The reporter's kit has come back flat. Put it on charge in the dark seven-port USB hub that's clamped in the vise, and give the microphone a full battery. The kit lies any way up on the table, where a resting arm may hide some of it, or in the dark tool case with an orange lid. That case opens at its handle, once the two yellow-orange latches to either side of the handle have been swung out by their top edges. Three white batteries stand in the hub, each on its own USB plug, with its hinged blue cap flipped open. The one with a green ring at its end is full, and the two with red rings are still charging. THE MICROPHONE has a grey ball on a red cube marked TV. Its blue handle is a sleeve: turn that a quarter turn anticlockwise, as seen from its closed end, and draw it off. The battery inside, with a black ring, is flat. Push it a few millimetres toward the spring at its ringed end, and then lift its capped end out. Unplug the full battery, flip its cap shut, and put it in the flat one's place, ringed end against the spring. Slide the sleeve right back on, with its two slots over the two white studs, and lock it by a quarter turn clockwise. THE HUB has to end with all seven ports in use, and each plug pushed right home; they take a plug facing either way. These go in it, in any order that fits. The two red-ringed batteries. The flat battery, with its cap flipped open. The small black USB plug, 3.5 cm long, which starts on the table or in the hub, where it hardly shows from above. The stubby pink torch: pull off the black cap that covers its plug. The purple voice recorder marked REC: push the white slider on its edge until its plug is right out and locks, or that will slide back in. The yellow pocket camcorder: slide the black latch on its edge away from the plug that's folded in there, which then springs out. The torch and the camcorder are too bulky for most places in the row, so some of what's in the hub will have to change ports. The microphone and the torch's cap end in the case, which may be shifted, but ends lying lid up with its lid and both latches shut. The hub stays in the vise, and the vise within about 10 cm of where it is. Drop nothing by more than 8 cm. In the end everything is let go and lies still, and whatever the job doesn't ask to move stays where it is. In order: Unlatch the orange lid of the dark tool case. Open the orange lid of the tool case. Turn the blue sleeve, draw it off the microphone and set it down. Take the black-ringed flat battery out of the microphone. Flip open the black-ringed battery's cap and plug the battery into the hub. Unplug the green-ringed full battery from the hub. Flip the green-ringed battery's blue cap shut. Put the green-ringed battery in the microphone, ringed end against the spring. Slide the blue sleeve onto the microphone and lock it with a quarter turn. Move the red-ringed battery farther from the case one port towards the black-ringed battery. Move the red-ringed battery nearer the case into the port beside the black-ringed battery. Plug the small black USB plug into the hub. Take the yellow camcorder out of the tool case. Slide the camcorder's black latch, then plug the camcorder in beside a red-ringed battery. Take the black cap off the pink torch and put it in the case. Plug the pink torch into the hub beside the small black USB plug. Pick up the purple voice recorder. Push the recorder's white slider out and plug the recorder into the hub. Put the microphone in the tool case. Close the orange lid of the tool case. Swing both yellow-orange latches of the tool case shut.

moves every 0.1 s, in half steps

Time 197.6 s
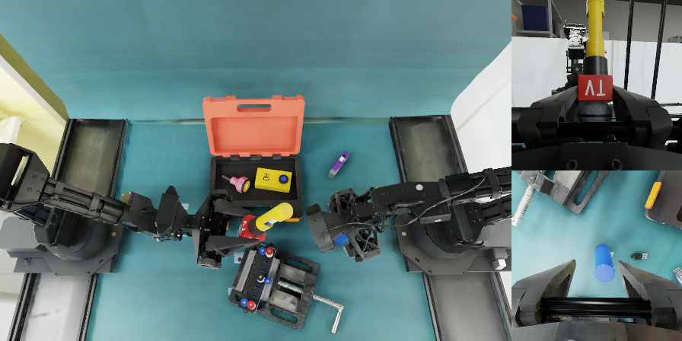C565 R547687296488599500474497596055 L500647290595471492491497400040

R521508513503504486500
R516508509503502488500
R514508508502502490500
R514508508502502490500
